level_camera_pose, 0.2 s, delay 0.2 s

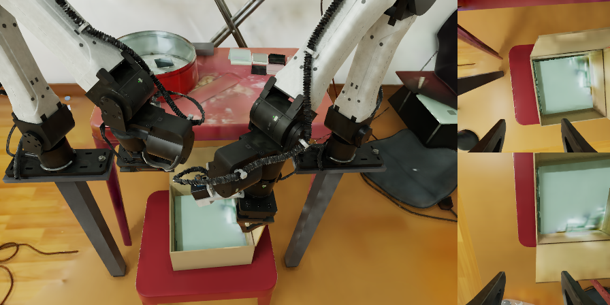R 54 511 324, -14 99 -1, -7 0 100, 59. L -137 490 425, 5 94 35, 100 -5 -1, 59. Camera 516, 3 72 69, 100 -4 0
R513628331486599499493500600059 L466623356505594535600495499059

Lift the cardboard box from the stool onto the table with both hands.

R510632326484599497489501599059 L465629356502592540600497500058
